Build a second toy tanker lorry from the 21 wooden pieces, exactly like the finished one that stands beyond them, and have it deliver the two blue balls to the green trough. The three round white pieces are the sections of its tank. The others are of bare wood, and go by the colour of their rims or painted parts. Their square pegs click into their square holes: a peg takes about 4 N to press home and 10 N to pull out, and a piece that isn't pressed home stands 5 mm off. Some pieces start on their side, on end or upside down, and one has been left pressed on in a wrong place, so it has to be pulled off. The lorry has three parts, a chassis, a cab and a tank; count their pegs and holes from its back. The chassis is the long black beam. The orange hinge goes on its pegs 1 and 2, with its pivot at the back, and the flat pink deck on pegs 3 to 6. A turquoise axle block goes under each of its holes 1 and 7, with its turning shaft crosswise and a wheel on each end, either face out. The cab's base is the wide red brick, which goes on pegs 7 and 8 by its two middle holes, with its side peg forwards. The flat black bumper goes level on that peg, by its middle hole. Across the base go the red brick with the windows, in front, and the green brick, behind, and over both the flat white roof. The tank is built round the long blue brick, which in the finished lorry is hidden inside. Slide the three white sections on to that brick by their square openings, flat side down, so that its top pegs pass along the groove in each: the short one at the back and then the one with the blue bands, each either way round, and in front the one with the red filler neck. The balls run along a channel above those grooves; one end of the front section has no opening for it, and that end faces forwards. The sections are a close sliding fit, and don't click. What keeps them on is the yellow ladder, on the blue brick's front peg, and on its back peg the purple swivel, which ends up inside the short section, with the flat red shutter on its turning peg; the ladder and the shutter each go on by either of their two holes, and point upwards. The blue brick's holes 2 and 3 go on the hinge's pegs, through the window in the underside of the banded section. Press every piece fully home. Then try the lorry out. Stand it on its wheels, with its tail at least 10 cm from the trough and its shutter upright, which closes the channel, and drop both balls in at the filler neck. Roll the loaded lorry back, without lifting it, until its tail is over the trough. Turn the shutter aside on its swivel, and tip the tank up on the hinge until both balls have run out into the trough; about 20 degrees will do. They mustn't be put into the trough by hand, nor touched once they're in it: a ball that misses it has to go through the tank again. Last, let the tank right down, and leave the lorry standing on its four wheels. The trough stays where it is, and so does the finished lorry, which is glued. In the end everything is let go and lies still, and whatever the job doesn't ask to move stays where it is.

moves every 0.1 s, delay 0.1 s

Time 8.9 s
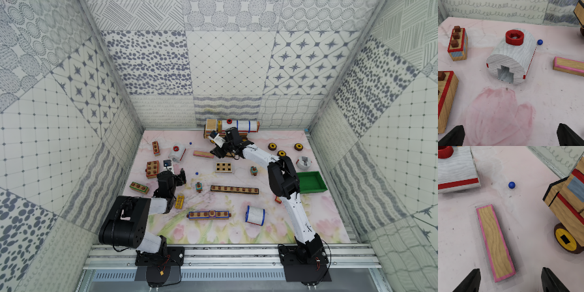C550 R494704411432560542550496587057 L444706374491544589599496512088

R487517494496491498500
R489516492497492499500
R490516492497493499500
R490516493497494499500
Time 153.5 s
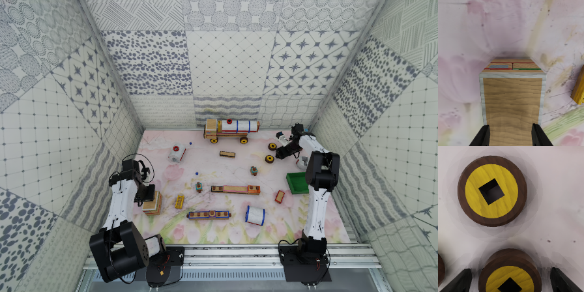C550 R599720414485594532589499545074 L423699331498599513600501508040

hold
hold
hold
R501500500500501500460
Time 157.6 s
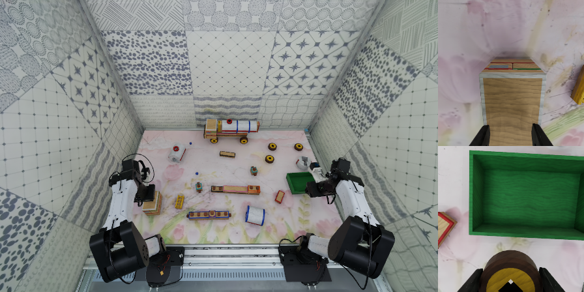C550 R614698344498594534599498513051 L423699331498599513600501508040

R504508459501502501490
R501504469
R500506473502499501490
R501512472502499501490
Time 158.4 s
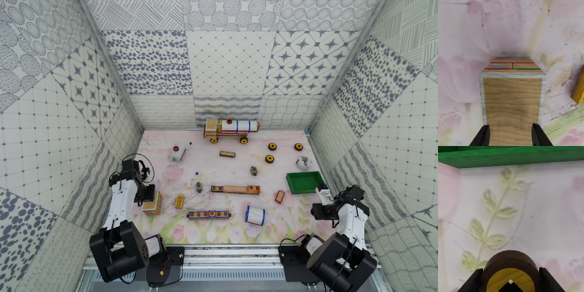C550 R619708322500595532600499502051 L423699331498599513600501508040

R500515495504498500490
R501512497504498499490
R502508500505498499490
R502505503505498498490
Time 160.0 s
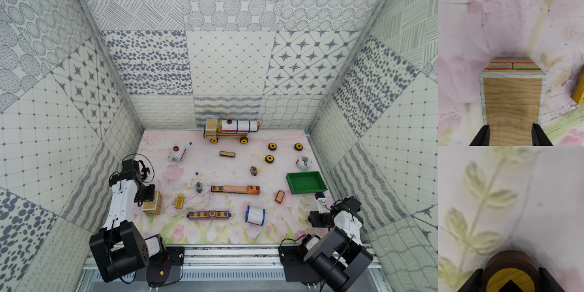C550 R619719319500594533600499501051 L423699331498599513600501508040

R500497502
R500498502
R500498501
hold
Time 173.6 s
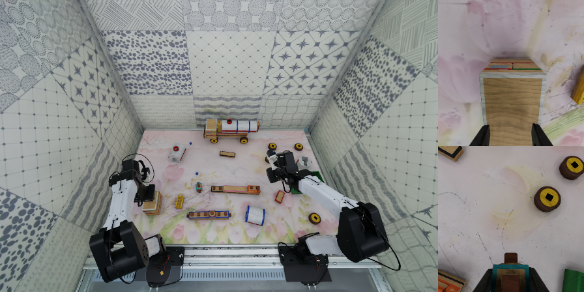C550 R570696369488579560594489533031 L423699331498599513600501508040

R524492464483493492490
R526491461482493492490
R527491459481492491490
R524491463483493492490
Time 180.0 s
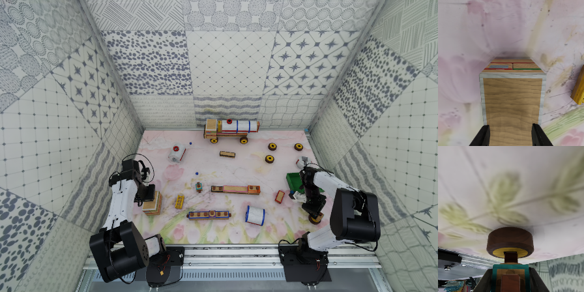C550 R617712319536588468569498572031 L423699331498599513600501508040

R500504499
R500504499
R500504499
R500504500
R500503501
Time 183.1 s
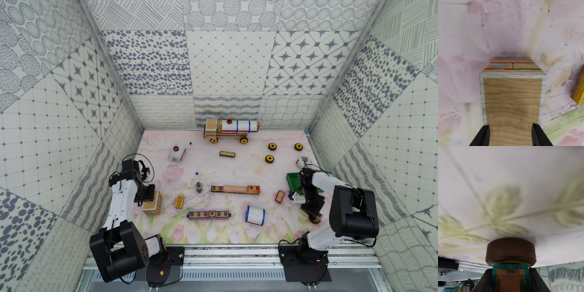C550 R617715320537587467568499573043 L423699331498599513600501508040

R500498499
R500497498
R500497498
R500497498
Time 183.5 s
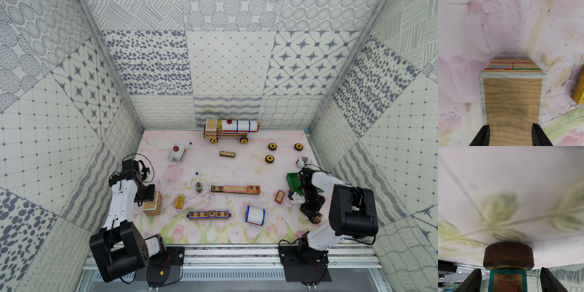C550 R617716320537587467568499573055 L423699331498599513600501508040

R500497498
R499497498
R499497498
R500497498
R500497498
R500498499
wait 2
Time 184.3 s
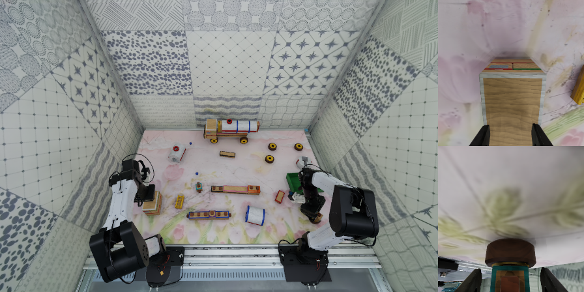C550 R617715320537587467568499573055 L423699331498599513600501508040

hold
hold
R498491503503500500500
R496482505505500499500
R494469508507499499500
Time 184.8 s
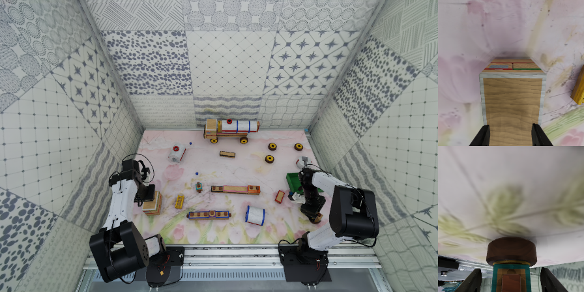C550 R617714319537587468568499573055 L423699331498599513600501508040

R492461511509499499500
R487460522506500499515
R482463531502501500515
R480475538501502502508
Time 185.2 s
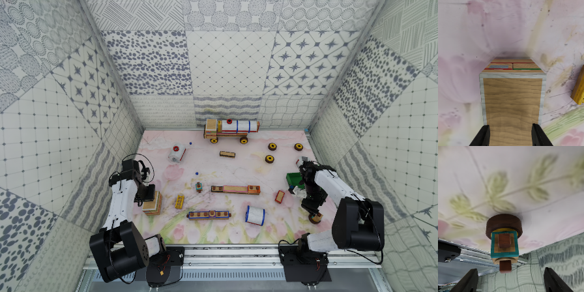C550 R614700327538590478565490575069 L423699331498599513600501508040

R480486537500504503500
R481493535501505504500
R485496526501504504500
R485499529504504506500
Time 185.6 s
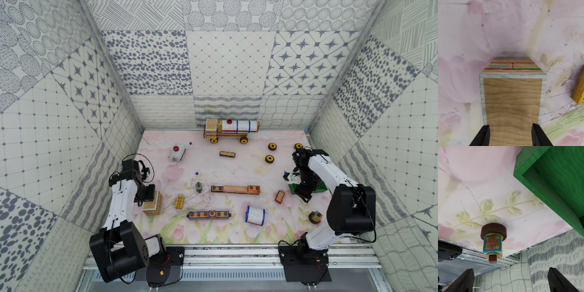C550 R608696339535591479567491574069 L423699331498599513600501508040

R483500532506505508500
R480501542509505510500
R483503535508504508500
R482505536508504509500
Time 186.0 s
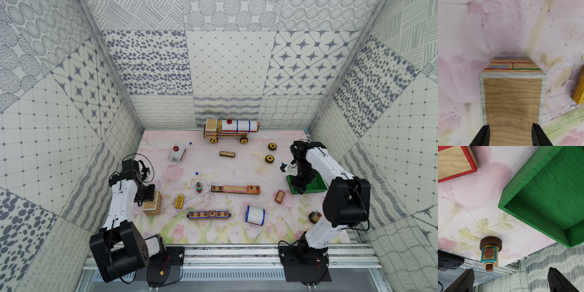C550 R604695347529594483570492571069 L423699331498599513600501508040

R481506541509504510500
R478506550512505511500
R482506542511504509500
R481507543511504510500
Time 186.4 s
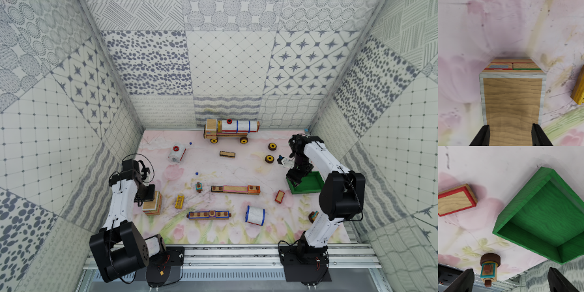C550 R600695356520597488573493568069 L423699331498599513600501508040

R480508546511504511500
R478509554513505512500
R482509545511504510500
R481509545512504510500
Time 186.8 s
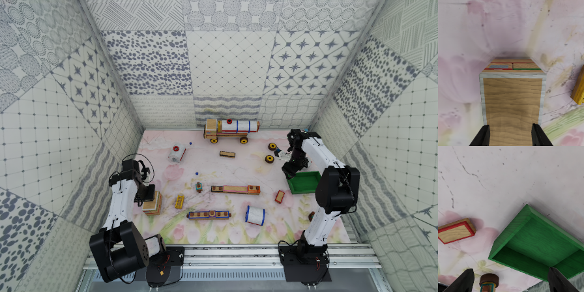C550 R595697368510599496576495565069 L423699331498599513600501508040

R479509548512504511500
R477510556514505512500
R481510547512504510500
R481511546511504509500
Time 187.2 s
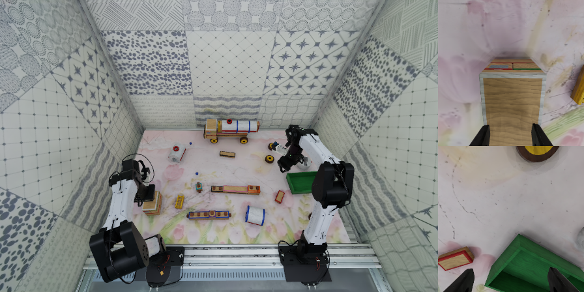C550 R591699378502600503578497562069 L423699331498599513600501508040

R480512549511504509500
R477513557513504510500
R481512546511503509500
R482514542509502506500
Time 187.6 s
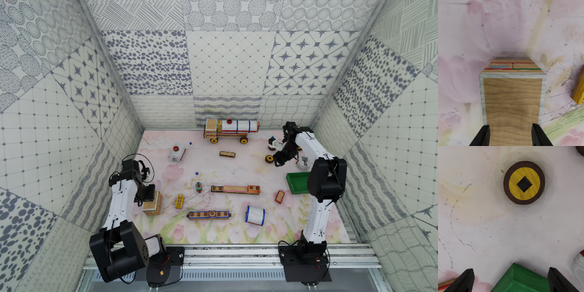C550 R586702388495599510581498559069 L423699331498599513600501508040

R484514539507502504500
R484515539506501503500
R486516534504501503500
R488514529504501502500
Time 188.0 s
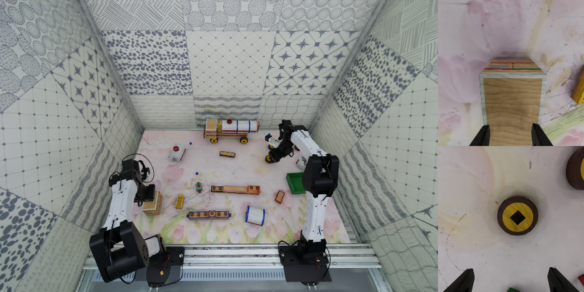C550 R583705396493599512581499559069 L423699331498599513600501508040

R491510524504501502500
R492510519504501502500
R493511517504501502500
R493513516503501502500
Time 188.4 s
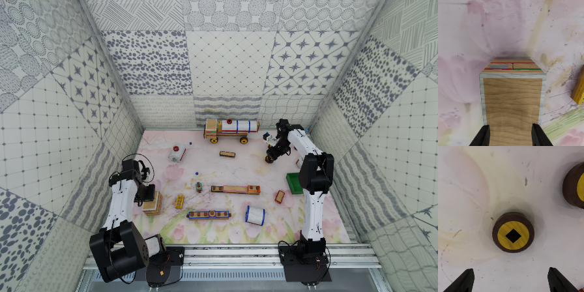C550 R581708400492599513581499558069 L423699331498599513600501508040

R493515516503501502500
R493515517504500502500
R493514518504500502500
R493511517505500502500
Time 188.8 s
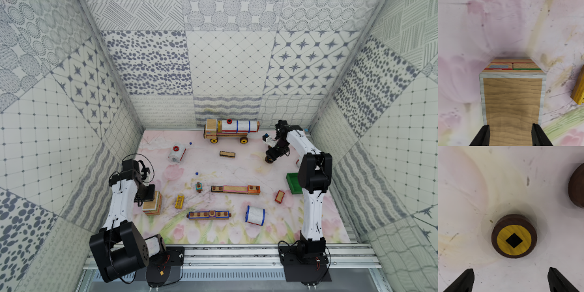C550 R581710400492599512581499558069 L423699331498599513600501508040

R493510515504500502500
R493507515504500502500
R494507514504500502500
R494507514504501502500
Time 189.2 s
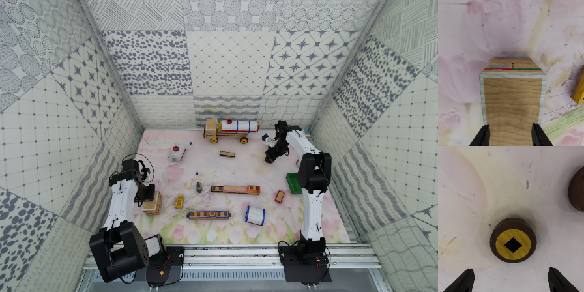C550 R581711401492599512581499558069 L423699331498599513600501508040

R494507513504501502500
R495506512503500502500
R496503509503500501500
R498500506
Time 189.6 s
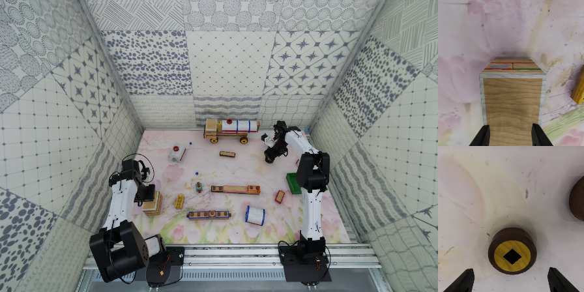C550 R579713404491599514582499558069 L423699331498599513600501508040

R499498502
hold
hold
R501499498
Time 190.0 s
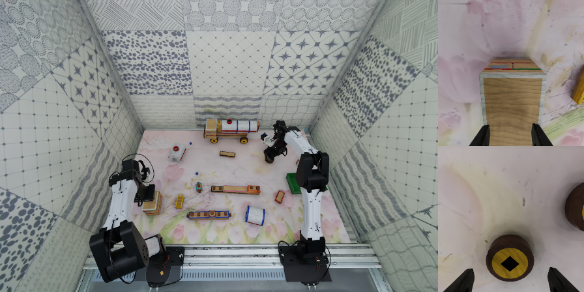C550 R579713404491598516582498558069 L423699331498599513600501508040

R501499498
R501499498
R501499498
R501499498
R501499498
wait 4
R501498500
R500503500
R499508501
R499511501
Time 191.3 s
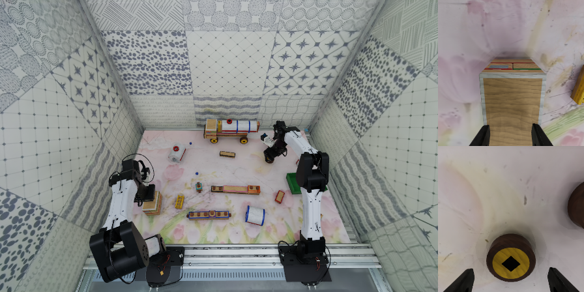C550 R579714404491598515582499558069 L423699331498599513600501508040

R499510503
R499510505
R499510505
R499511506
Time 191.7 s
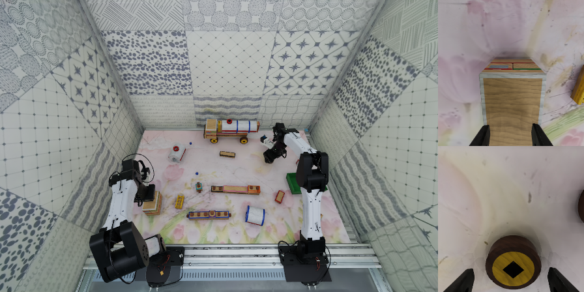C550 R579717403491598515582499558069 L423699331498599513600501508040

R498513505
R499511504
R499511503
R499510502
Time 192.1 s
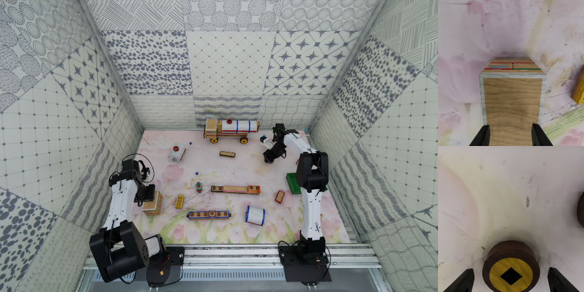C550 R579718404491598516582498558069 L423699331498599513600501508040

R499509502
R499508502
R499509502
R499508501
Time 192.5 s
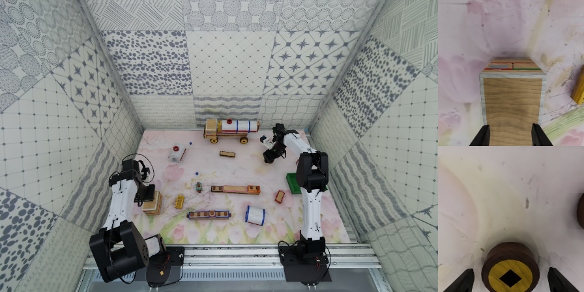C550 R579718404491598517582498558069 L423699331498599513600501508040

R499508500
R499507500
R500505500
R500502500
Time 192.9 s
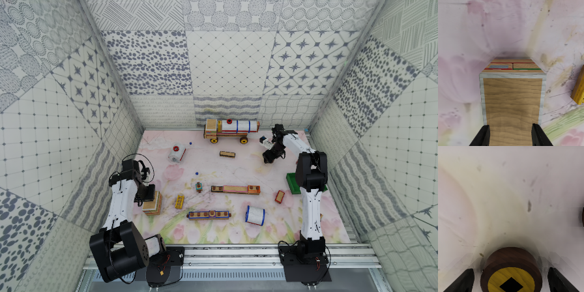C550 R579720404491598515581499558069 L423699331498599513600501508040

hold
R501498501
R501498501
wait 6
R500498501500500501460
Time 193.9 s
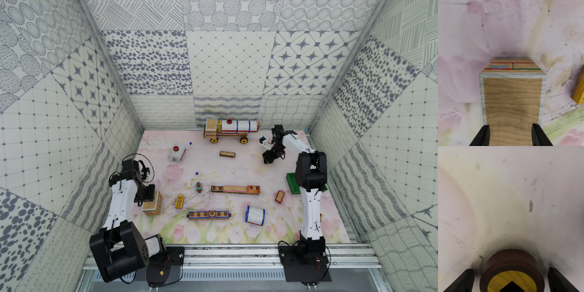C550 R579721404491598515582499558069 L423699331498599513600501508040

R500498501500500501460
R500498501500500501460
R500499500500500501460
R499500500500500501460
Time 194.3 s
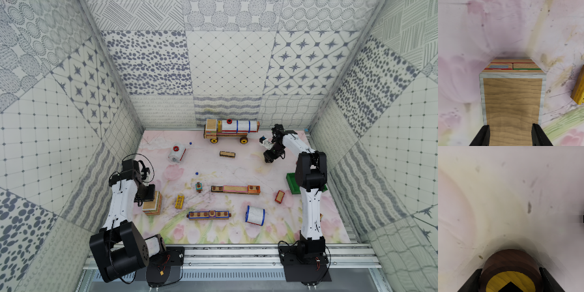C550 R579720405491598516582498558051 L423699331498599513600501508040

R499500499500500501460
hold
hold
hold
hold
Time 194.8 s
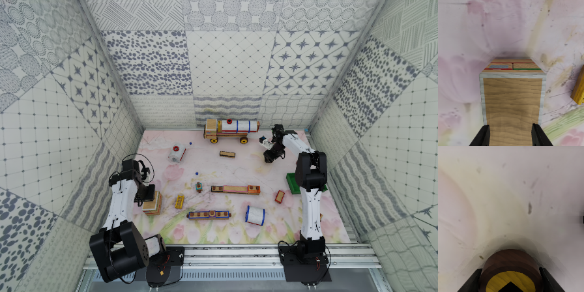C550 R578720405490598516582499558051 L423699331498599513600501508040

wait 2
R500491499501500500490
R500482499503500500490
R506469489503500500490
R512455480504500500490
R516450472505500500490
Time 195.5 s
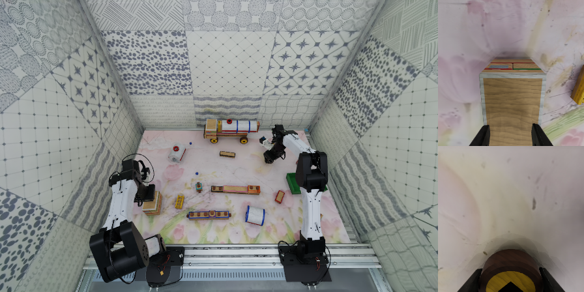C550 R578718403490598515582499558051 L423699331498599513600501508040

R520453469505500500490
R517468474503500499490
R521475480502501499490
R526476484501502499490
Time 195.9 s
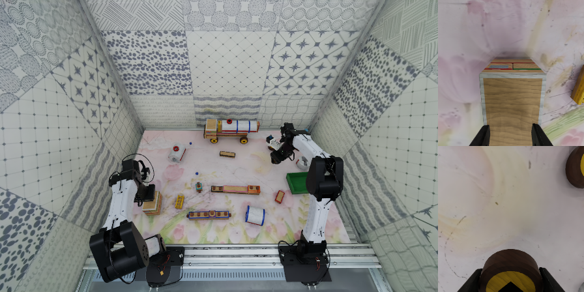C550 R583706393490598518583498556051 L423699331498599513600501508040

R539467480500505499490
R549457476501508499490
R546458472501508499490
R538462470501507499490
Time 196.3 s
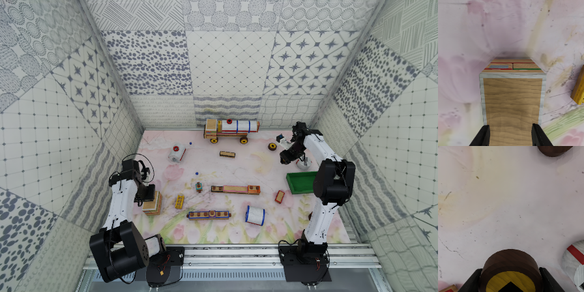C550 R598697388492598520588497547051 L423699331498599513600501508040

R531469469500505500490
R519480475
R518483473498503500490
R518484468498504500490
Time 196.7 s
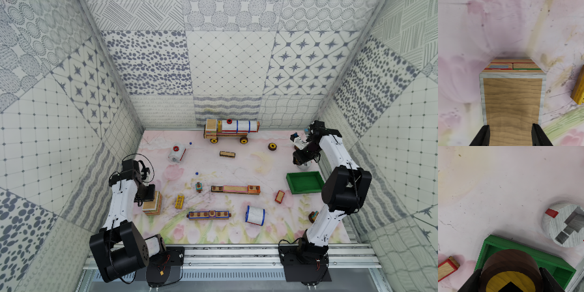C550 R606690382493598520591497542051 L423699331498599513600501508040

R523480463499506499490
R519481471500505499490
R516483469501505499490
R513488464500505499490
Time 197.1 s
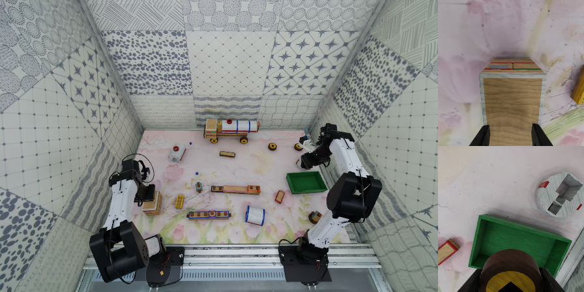C550 R613686373495598519594498535051 L423699331498599513600501508040

R515489457499507499490
R513488469501505499490
R509491468501506499490
R506497463500506499490
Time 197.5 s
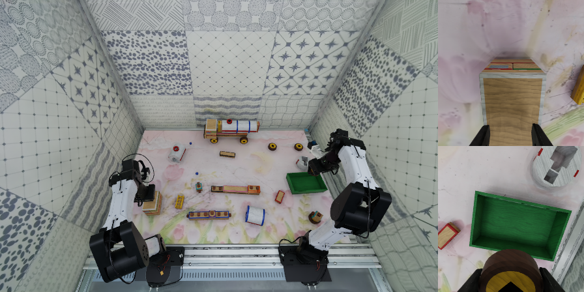C550 R617683361496598519596498527051 L423699331498599513600501508040

R506499455499509499490
R505495469501507499490
R501499470501507498490
R497507467500509499490
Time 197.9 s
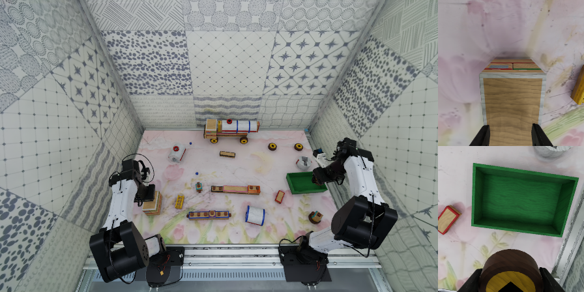C550 R618683350497598518598499520051 L423699331498599513600501508040

R495513459499511499490
R499506472501509498490
R496508476502509498490
R493515477501510498490
